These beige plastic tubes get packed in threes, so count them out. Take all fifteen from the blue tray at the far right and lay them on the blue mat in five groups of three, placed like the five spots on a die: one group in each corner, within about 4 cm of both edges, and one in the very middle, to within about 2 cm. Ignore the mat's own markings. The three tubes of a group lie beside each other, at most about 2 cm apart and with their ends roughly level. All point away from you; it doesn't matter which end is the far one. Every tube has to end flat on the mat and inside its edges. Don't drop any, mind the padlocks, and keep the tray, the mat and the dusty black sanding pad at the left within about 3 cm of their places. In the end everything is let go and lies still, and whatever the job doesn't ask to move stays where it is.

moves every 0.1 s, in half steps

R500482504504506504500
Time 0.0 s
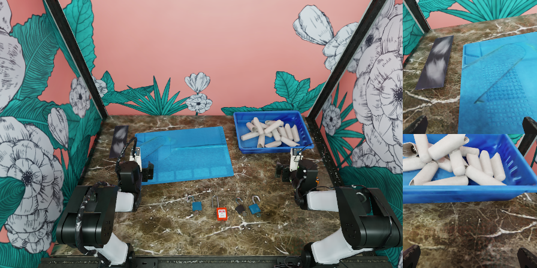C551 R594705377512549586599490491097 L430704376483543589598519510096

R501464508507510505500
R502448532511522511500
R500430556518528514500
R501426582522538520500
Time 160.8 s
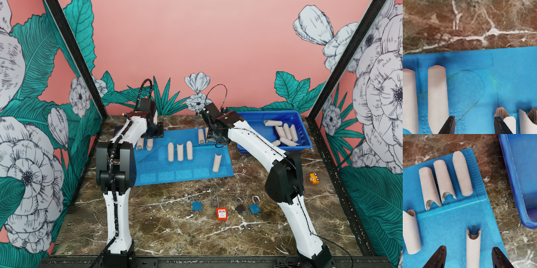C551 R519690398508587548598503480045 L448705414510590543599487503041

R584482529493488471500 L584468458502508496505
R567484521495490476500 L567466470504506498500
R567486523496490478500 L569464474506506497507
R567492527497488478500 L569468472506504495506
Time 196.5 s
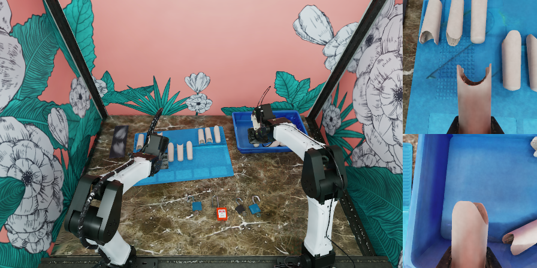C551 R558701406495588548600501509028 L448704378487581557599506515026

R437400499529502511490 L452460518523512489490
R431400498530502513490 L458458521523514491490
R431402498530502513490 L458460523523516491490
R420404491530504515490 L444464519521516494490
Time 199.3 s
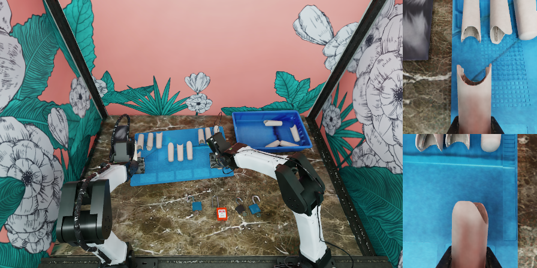C551 R518713384492586550599502513028 L428709377494580560600501509026

R482464520513502511490 L500490502
R480460520513502511490 L500490502
R480460520513502511490 L500490502
R480460520513502511490 L500490502
R480460520513500511490 L500490502
R480460520513500511490 L500490502
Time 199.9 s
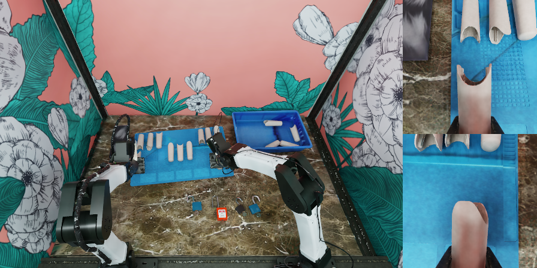C551 R517713384491586550599503513028 L428709377494580560600501509026

R482460518513500509490 L498492502
R484462516511500509490 L498496502
R484462516511500509490
R484462516511500507490
R484462516511500507490
R484462516511500509490
R484462516511500509490
R484462516511500509490
R484462516511500507490
R484462516511500507490
R486464516511500507490
R486464516511500507490
R486464516511500507490
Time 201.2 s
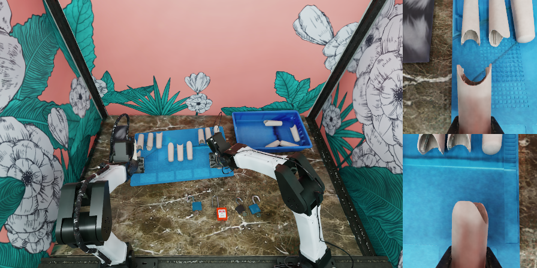C551 R517713385491585551599503513028 L428708377494579561600501509026

R486464516511500507490
R487466514509500507490
R487466512509500507490
R489468511509500507490
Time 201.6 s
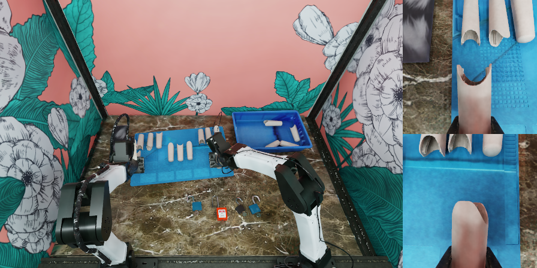C551 R517712385491585552599503513028 L428708377494579561600501509026

R489468511509500505490
R489468511507500505490
R491468509507500505490
R491468509507500505490
R489472511501504506490
R489476513494508505490
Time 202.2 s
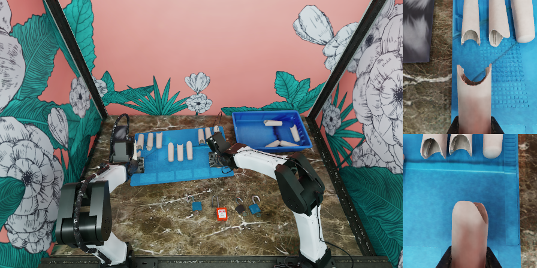C551 R516711386490585552599504512028 L428708377494579561600501509026

R489484513486510504490 L499514494494500499490
R493502507478510501490 L499528488490500499490
R502522496472512499490 L500550482482500498490
R505530487468512498490 L501568474474500499490
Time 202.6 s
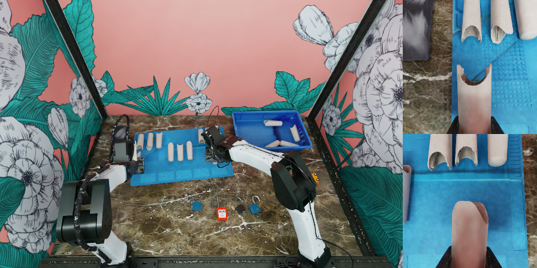C551 R513710388492588547600505507028 L428711377494581558600500509026

R510532485473508497490 L501566474476500499490
R513530486479506496490 L501552476480500498490
R513530486483504496490 L502538480484500500490
R509526491488502497490 L502536482484500500490
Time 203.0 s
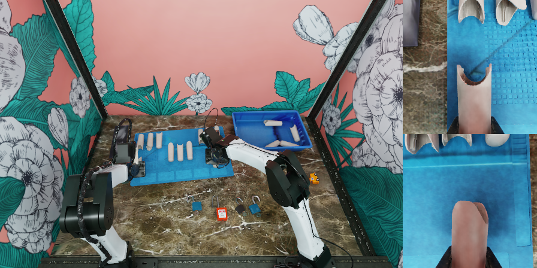C551 R514716387496592540600503504028 L428717375495585553600501509026

R505524493490502499490 L502538480484500500490
R506520495492502499490 L502538480484500500490
R506514497492502501490 L502528482488500499490
R504508498494500501490 L500522484490500499490
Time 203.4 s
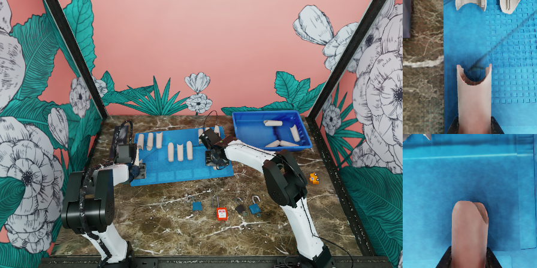C551 R514719386497593537600502504028 L428720374495586550600501509026

R504502498494500501517 L500518486490500499514
R504500500496500500517 L500518486490500499508
R504500500496500502514 L502518486490500499505
L502516486490500499500
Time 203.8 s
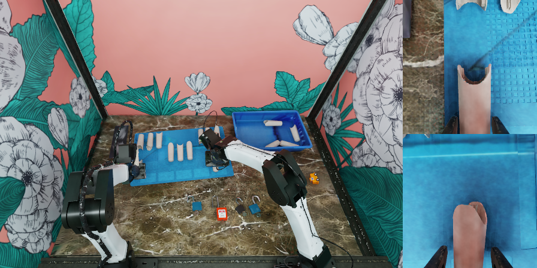C551 R514719386497593537600501504043 L428720374495586550600501509034

L502516486490500499500
L502516486490500499500
L502516486490500499500
R503468506503502506500 L502484496500500500500
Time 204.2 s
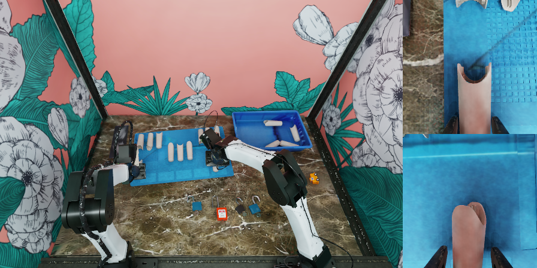C551 R515719386497593537600502503043 L428721373495587549600501509034

R499434510509502509500 L501448506512500501500
R500390518513502507500 L510406519518500502500
R503348524515502504500 L524370530522500501500
R501354524515502506500 L521396526516500502504
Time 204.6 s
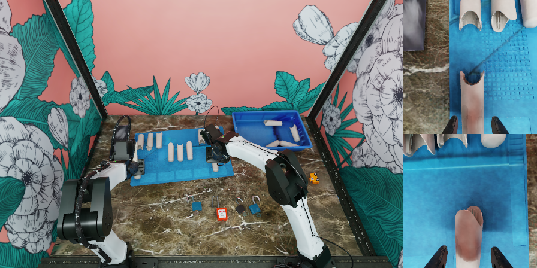C551 R514711389495592538600504502043 L429709376495583556600500508034

R523368526514502500500 L545430521508498499500
R551398520509502489500 L565470507
R565412525506500481500 L583480505492494499500
R555426520506500483500 L561478507496492500500
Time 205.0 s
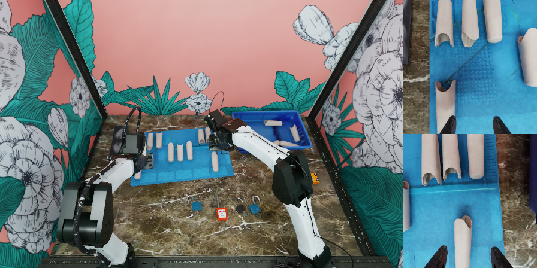C551 R519697394497590543600503501043 L441703378498582557600499504037

R561446521504498481496 L556482512496488500507
R571468522502498480500 L557490508494488501507
R584472531501498478500 L572492510494488501500
R570476528504498481500 L559492507496490500500
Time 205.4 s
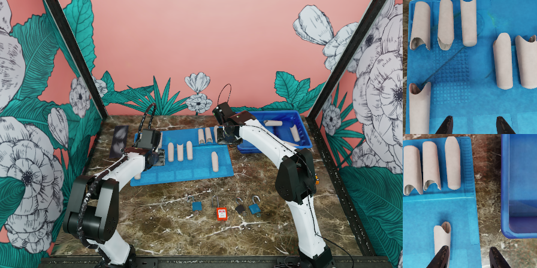C551 R529693398503590543600497500040 L452701380499584555600498505043

R570480530504498481500 L557490508498488500505
R568488530504496479500 L559492507496488500505
R575488536505496477500 L572492512496488500500
R560488529504496481500 L561492509498490500500
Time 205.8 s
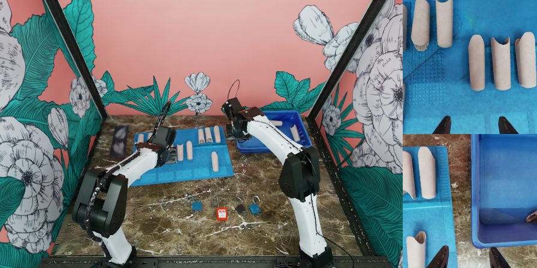C551 R539692403509590544599490500040 L464701382499585553600497505048

R566494535504498481500 L557494508498488502500
R571496536506496479500 L559494505496488502500
R577500540505496477500 L572494510496488502500
R562500535506496481500 L561494505498490502500
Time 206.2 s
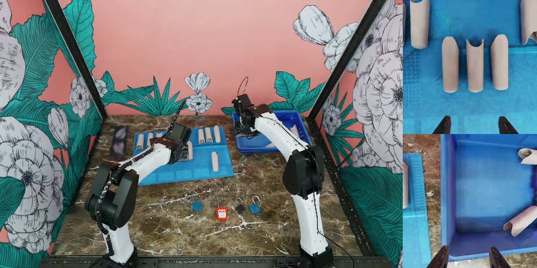C551 R550691408516588545599483499040 L475700384500586552600496507048

R564504535504498481500 L557496504496490502500
R567508537504498479500 L557496504496488504500
R575508544505498477500 L572496510496488504500
R559502538506498481500 L559498501498490504500
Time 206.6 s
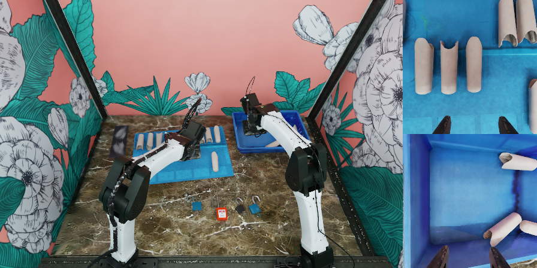C551 R561694412522587544597476499040 L487700386500586550600495508048

R563496541508498481500 L558500497496492504500
R566492545508498481500 L556502500496490504500
R576492550510498479500 L571500508496490504500
R561494541508498483500 L557500502496492504500
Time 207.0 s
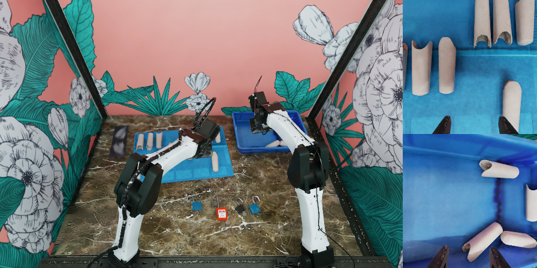C551 R571695418528585545595469499040 L499700388501587549599494509048

R567496539508498481500 L556504496495492507500
R567496543508498481500 L554506494495490507500
R576498550510498479500 L566508500495490507500
R559496542508498481500 L549510492495492507500
